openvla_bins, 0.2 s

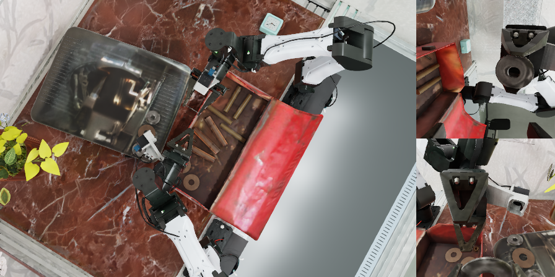R -40 -84 1068, -53 84 6, -85 -53 0, 42. L -53 -6 1082, 46 -84 28, 11 -26 -96, 71. Camera 1292, 0 -11 -99

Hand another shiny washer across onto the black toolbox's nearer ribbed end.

118 124 132 150 140 131 85 126 135 136 106 113 125 193
